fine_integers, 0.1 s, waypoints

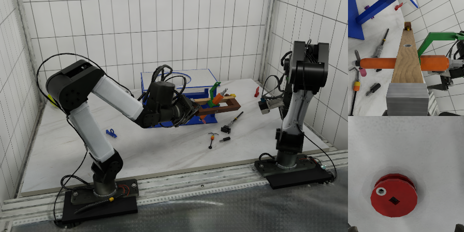R 165 -394 68, 3 -1 -100, 94 -35 3, 83. L 177 -30 167, 49 -83 -25, -32 -44 84, 24. Camera -759 259 685, 85 -19 -49, -22 -98 0
16549,-39351,6819,25614,17747,269,8304,17749,-3031,16747,18877,136,7309,2389

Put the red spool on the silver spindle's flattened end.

15778,-39129,6510,26028,17804,-64,8370,17571,-2555,15821,18982,-3,7219,0
